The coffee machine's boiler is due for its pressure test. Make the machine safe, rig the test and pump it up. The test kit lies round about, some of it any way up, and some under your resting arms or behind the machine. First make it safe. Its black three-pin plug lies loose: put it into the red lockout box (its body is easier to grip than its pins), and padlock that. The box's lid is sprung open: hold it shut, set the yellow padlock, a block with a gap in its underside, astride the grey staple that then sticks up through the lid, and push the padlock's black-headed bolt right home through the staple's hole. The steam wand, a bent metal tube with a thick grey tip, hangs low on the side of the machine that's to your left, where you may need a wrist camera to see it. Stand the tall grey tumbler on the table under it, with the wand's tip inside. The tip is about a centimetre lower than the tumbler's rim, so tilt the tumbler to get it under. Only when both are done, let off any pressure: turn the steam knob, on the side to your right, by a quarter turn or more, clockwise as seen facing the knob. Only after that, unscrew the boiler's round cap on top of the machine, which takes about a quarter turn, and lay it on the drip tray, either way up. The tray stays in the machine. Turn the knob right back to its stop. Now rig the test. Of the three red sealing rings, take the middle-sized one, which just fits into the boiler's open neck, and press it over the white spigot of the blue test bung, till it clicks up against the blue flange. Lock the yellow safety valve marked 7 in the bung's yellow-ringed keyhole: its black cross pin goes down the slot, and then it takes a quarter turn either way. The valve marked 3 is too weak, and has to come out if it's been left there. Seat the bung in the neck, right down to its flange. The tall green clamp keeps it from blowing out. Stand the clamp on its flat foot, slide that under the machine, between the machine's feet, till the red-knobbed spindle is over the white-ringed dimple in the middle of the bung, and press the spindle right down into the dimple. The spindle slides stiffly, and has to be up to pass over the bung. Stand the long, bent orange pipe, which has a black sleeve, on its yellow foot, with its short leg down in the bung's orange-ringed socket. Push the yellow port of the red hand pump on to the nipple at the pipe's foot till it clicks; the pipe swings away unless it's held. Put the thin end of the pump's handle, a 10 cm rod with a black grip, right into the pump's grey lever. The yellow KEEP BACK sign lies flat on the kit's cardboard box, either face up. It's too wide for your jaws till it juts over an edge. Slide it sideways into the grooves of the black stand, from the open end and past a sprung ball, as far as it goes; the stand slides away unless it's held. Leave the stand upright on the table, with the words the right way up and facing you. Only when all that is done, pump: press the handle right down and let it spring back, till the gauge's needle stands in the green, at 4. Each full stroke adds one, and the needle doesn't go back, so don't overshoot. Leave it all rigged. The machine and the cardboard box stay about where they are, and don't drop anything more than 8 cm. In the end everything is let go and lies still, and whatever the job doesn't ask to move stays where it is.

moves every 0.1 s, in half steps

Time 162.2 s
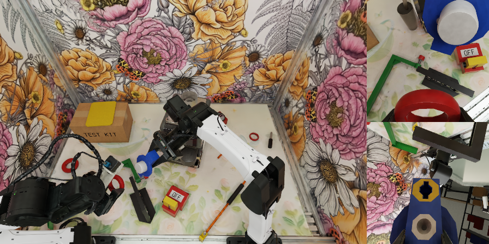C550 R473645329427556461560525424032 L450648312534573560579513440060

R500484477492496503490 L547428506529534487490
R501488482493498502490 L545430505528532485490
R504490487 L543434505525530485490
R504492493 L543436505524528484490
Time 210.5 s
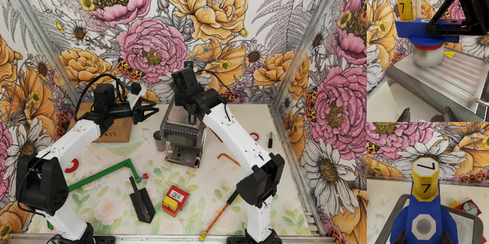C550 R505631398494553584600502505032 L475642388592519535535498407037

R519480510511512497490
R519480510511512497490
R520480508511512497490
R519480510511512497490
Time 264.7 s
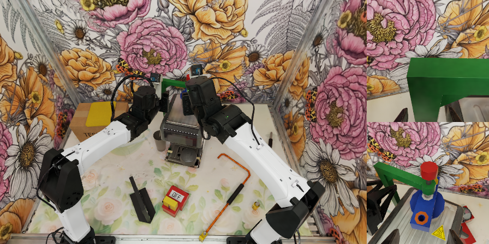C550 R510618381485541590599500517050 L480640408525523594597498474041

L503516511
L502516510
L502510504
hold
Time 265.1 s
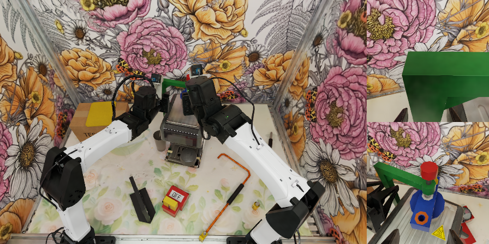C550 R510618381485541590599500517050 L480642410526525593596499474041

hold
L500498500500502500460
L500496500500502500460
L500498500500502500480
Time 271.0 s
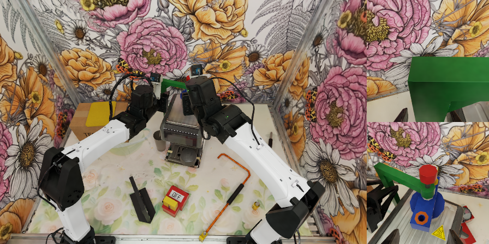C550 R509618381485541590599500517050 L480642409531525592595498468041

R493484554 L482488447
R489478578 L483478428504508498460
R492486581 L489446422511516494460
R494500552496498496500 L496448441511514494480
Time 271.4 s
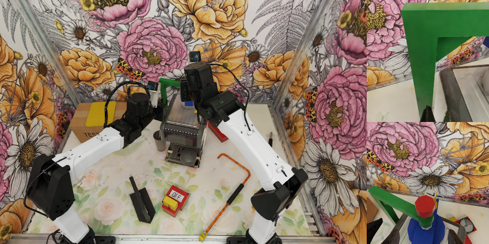C550 R508613393485539591599502515050 L478645400534528589593499464000

R494514541494496494500 L502450458515520493500
R494522533494496494500 L509458464515524493500
R494522538496496496500 L511464463514526494500
R495524537496498496500 L508456466514524491500
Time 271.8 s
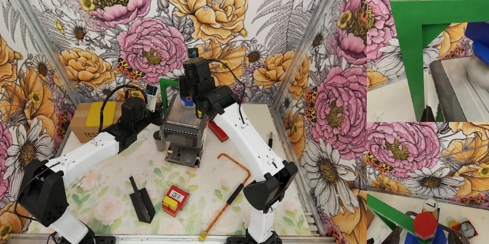C550 R507615398485540590599501515050 L479646396544527586589499455000

R496520527 L507448473514520491500
R498510517 L505446472515520490500
R500504511 L505450472517518491500
R500500511 L505456469515520493500
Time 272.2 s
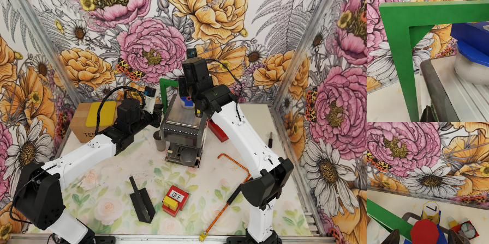C550 R506617400485541590599501516050 L480645393552524582585498447000

R500502511 L506456470515520493500
R500506511 L506452470515520493500
R499508510 L505452472514518491500
R499508510 L504452476513514493500
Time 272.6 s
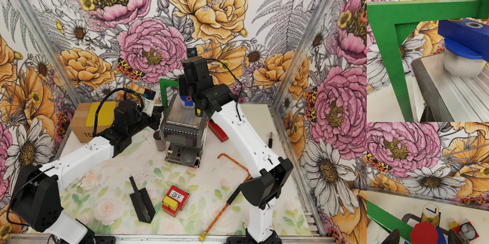C550 R506617401485541590599501516050 L481645391559522578580498440000

R499508510 L501454482513508493500
R500506508 L500456486511506494500
R500504508 L498458487511504494500
R502500504 L497458489510502496500
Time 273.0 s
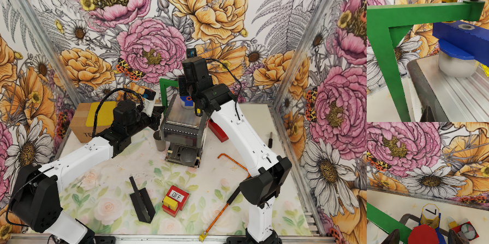C550 R506618402485542590599500516050 L482644390561521577579498438000

R500496503 L496458490510500496500
R500498500 L496464490508500494500
L497474494506500497500
L499490499
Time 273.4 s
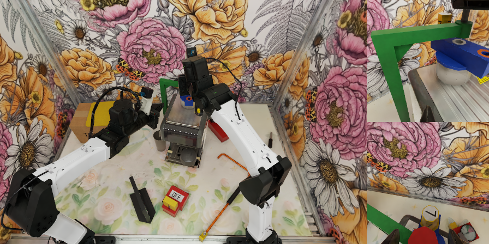C550 R506617402485541590599500516050 L481639388561516577578499438000

hold
L501504501
L501504501
L501504501
L500504503
L501504501
L501504501
L501504501
L501504501
hold
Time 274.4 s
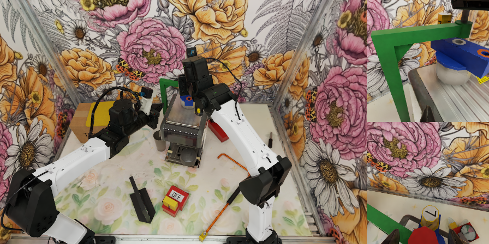C550 R506617402485541590599500516050 L481639388561516577578499438000

hold
hold
hold
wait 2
R500498500501500501492
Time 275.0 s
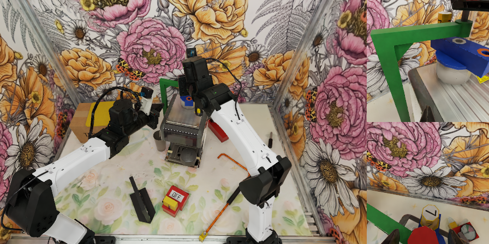C550 R506618402485542590599500516048 L481639388561517577578499438000

R500498500501500501492
R500496500501500501484
R501490499503500503484
R501488499503500503484
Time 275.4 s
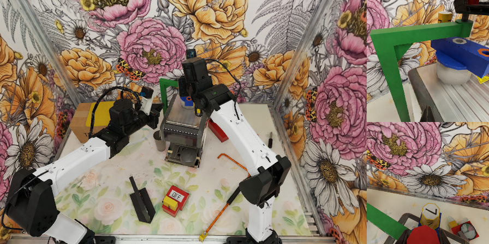C550 R506619402485543589599500516028 L481639389561517577578499438000

R501488499503500503484
R500490497501500501484
R500490497501500501492
R500490497501500501492
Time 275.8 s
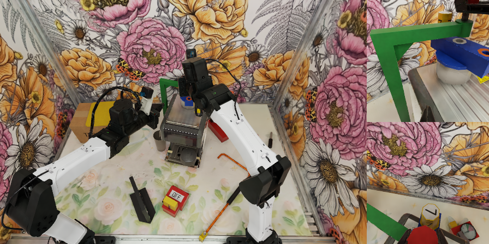C550 R506619402485542589599500516026 L481640389561517577578499438000

R500490497501500501492
R500490497
R500490497
R500490497
R499492499
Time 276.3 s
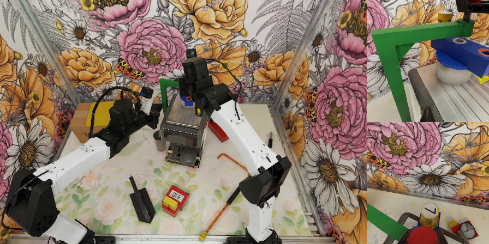C550 R507619402485543589599500516026 L481640389561517577578499438000

R499492501
R499492501
R499492501
R497492503
R497492503
R497492503
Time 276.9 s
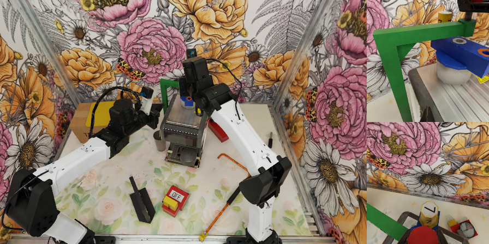C550 R507619401486543589599499516026 L481640389561517577578499438000

R497494503
R497494503
R496502504
R496512504
R496520504
R499528501
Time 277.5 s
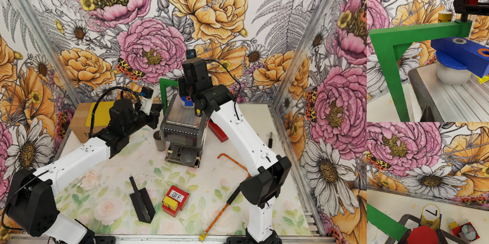C550 R506619402485541590599500517026 L481640389561517577578499438000

R503524497
R503530497
R501538499
R501542499
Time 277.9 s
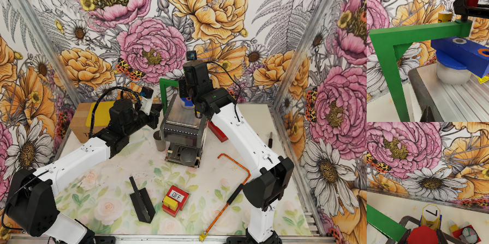C550 R506620403484539591599500517026 L481640389561517577578499438000

R501540496493500499490
R501536496493500499490
R501526496491500497490
R503516494491500497490
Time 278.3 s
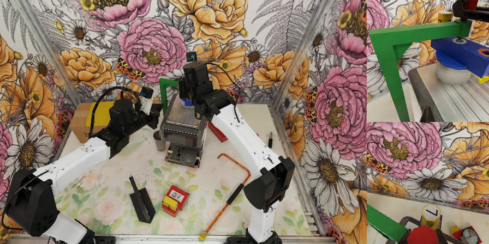C550 R506620403484538591599500517026 L481640389561517577578499438000

R503516494491500497490
R501516496491500497490
R501522499491500497490
R501524499491500497490
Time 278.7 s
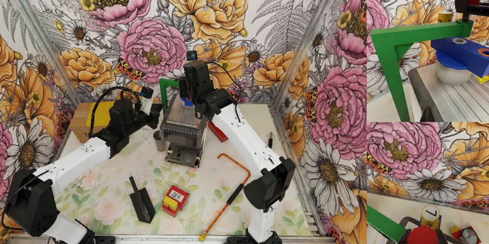C550 R506619402484538591599501517026 L481640389561517577578499438000

R501526499491500497490
R501526499491500497490
R501526499491500497490
R501524499491500497490
R501524499491500497490
R501524499491502497490
R501524499491502497490
R501522499491502497490
R501524499491500497490
R501522499491500497490
R500522497493500496490
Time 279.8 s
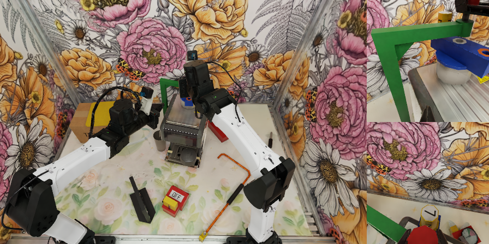C550 R507619402485538591599501516026 L481640389561517577578499438000

R500522497493500496490
R500522497493500496490
R500520497493500496490
R499518499494500497490
R499516499
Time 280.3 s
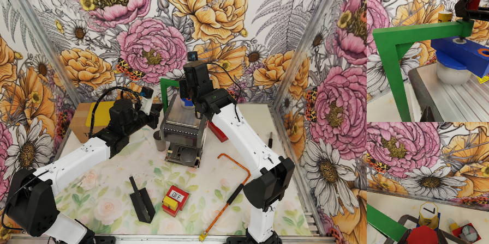C550 R507621402485540591599501515026 L481640389561517577578499438000

R499510499
R499506499
R499506499
R499512499
R498518496
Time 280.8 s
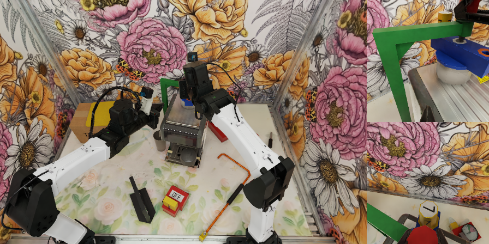C550 R507622402486540590599501515026 L481640389561517577578499438000

R500518497
R500512497
R501512499
R500512497
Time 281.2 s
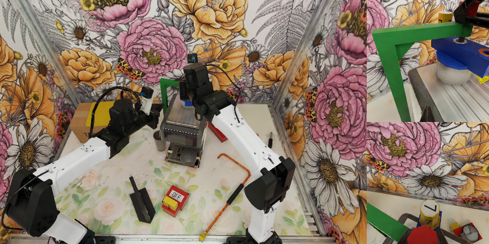C550 R507622402485540591599501516026 L481640389561517577578499438000

R500512497
R501512499
R503512497
R503512497
R501512499
R501512499
R503512497
R503512497
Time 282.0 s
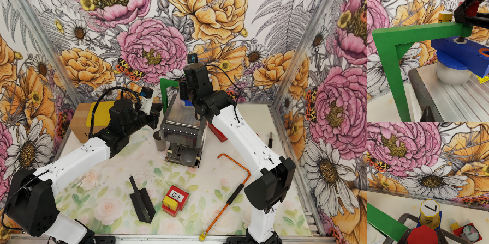C550 R507622402485539591599501516026 L481640389561517577578499438000

R501512499
R503512497
R504512498
R504512498
R503512497
R501512499
R501512499
R501512499
R501504499496500496514
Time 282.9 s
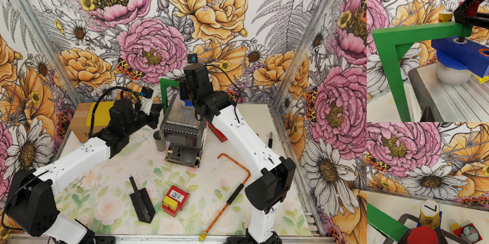C550 R507622402485539591599501516027 L481640389561517577578499438000

R501498501496500496511
R500494503497500497508
R496494504
R494486506
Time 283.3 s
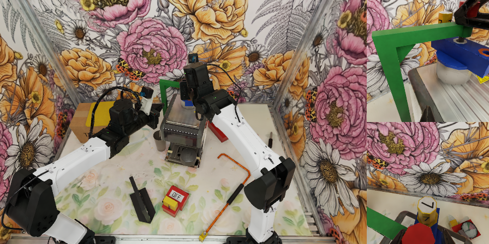C550 R507623402486542590599501515037 L481640389561517577578499438000

R496476504
R496476504
R496478504506498500500
R497478506508498500500
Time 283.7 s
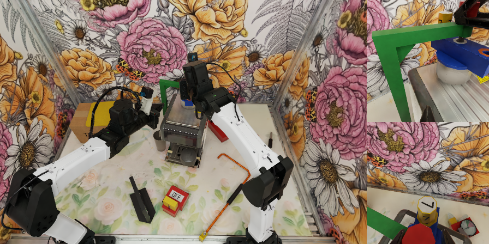C550 R507623402486544589599501515037 L481640389561517577578499438000

R497476506508498500500
R497478506508498500500
R496476504508498500500
R497478506507498501500
R497478506507498501500
R497478506507498501500
R496478504507498501500
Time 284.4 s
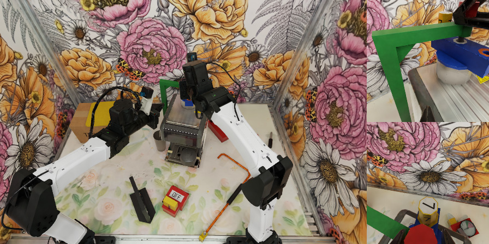C550 R507623402486544589599500516037 L481640389561517577578499438000

R497480503507500501500
R499480501507500504500
R501480501507502504500
R503480503507502504500
R501482501507502504500
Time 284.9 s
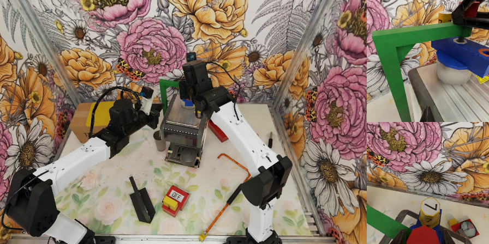C550 R507622402485544589599499517037 L481640389561517577578499438000

R501482501507502504500
R501484501506502503500
R503488500
R504492498
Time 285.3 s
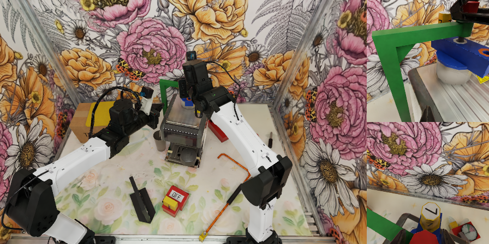C550 R506621403485542590599500517037 L481640389561517577578499438000

R504492498
R504494498
R503494497
R503496497
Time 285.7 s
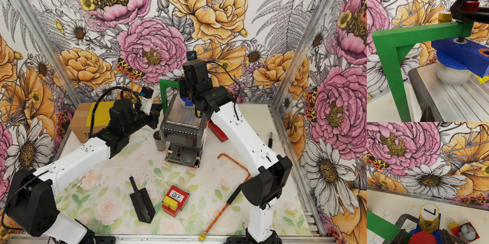C550 R507621403486542590599500516037 L481640389561517577578499438000

R503496497
R501496496
R500496497
R500496497
R503496497
R503496497
R501496499
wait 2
R501498499499500501464
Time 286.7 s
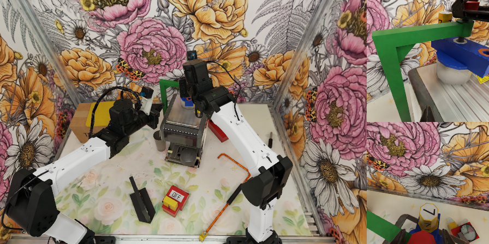C550 R507620403486541590599500516031 L481640389561517577578499438000

R500500497499500501464
R500500497500500500475
R500500497500500500475
R501500499500500500475
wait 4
R501508499
R501512499
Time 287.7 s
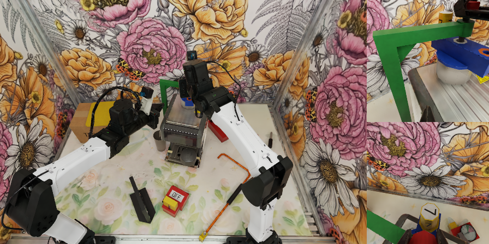C550 R507620403485541590599500516026 L481639389561517577578499438000

R500518500
R500524500
R499530501
R499536501
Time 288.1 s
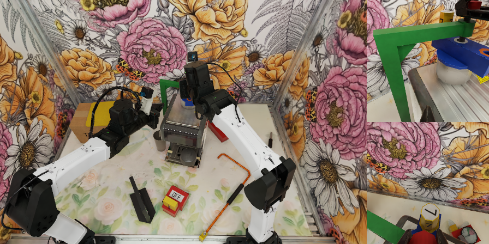C550 R507620402485538591599500516026 L481639389561517577578499438000

R500536500493500499490
R501536501491500497490
R500536500489500497490
R497536500489500497490
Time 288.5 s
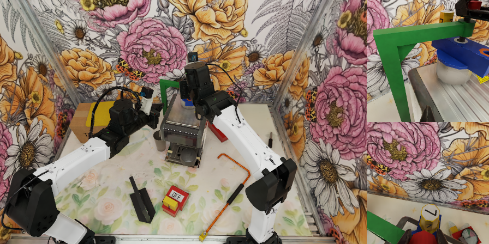C550 R507620402484537592599501517026 L481639389561517577578499438000

R497536500489500497490
R497536500489500497490
R497536500489500497490
R497536500489500497490
R497534500489500497490
R497534500490500496490
R499534499490500496490
R500532500490500496490
R500528500491502497490
R500528500491502497490
R500528500491500497490
R501528501491502497490
R500528500491502497490
R500526500491500497490
R501526499491502497490
R501526499491502497490
R500526500491500497490
R503526500491502497490
R501526499491502497490
R500526500491502497490
R501526499491502497490
R503532500491502497490
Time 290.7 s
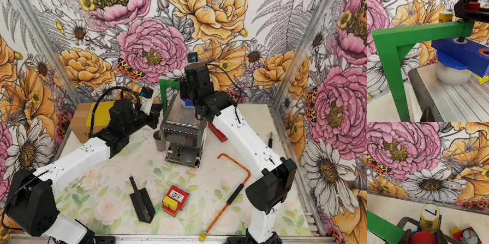C550 R507621403484537592599501517026 L481639389561517577578499438000

R503538500491502497490
R503538500491502497490
R501538499490500496490
R501538499490500496490
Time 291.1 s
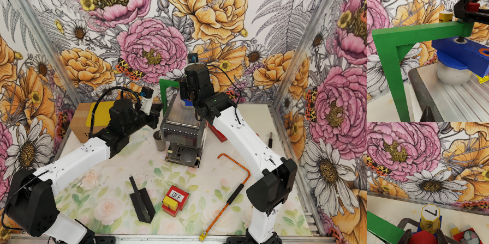C550 R507621403484535592599502517026 L481639389561517577578499438000

R501538499489500495490
R500538497489500495490
R500538497489500495490
R500538497489500495490
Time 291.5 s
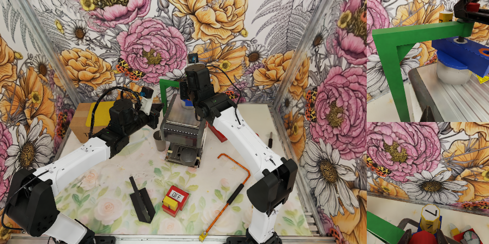C550 R507621403484535592599502517026 L481639389561517577578499438000

R501538499489500495490
R501538499487502496490
R501538499486502495490
R500538497486500495490
R501538499487500496490
R501538499487500496490
R500538497487500493490
R500538497487500493490
R500538497487500493490
R501538499487502493490
R501538499487502493490
R501538499486500495490
R501538499487500496490
R501538499486500495490
R500538497487500493490
R501528499487502493490 L470502508500502514500
R500518500487502493490 L439506514499502527500
